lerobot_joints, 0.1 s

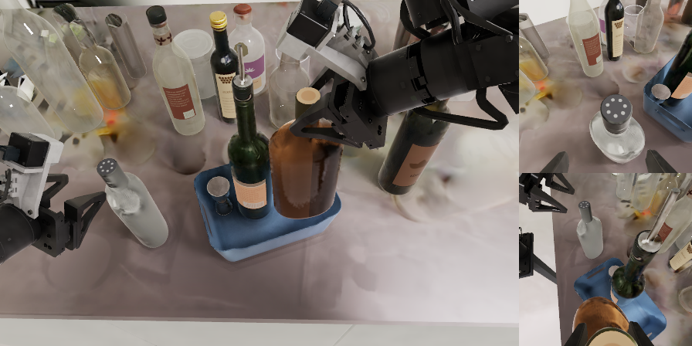R joints 30 94 115 -71 -34 -33, 288 -34 358, 18 76 -63, 97 -25 -2, 34. L joints 8 42 47 -40 27 21, 256 274 242, 79 -34 -52, -43 -90 -6, 64. Camera 3 0 701, 52 4 -85, 1 -100 -4
{"right_j1.pos": 29.8, "right_j2.pos": 93.9, "right_j3.pos": 115.3, "right_j4.pos": -70.9, "right_j5.pos": -34.3, "right_j6.pos": -33.0, "right_grip.pos": 37, "left_j1.pos": 8.3, "left_j2.pos": 42.1, "left_j3.pos": 47.2, "left_j4.pos": -39.8, "left_j5.pos": 27.4, "left_j6.pos": 21.2, "left_grip.pos": 69}

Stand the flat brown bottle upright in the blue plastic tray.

{"right_j1.pos": 29.6, "right_j2.pos": 93.8, "right_j3.pos": 115.5, "right_j4.pos": -68.6, "right_j5.pos": -36.4, "right_j6.pos": -32.8, "right_grip.pos": 0, "left_j1.pos": 8.2, "left_j2.pos": 41.9, "left_j3.pos": 47.2, "left_j4.pos": -44.2, "left_j5.pos": 27.3, "left_j6.pos": 21.0, "left_grip.pos": 70}
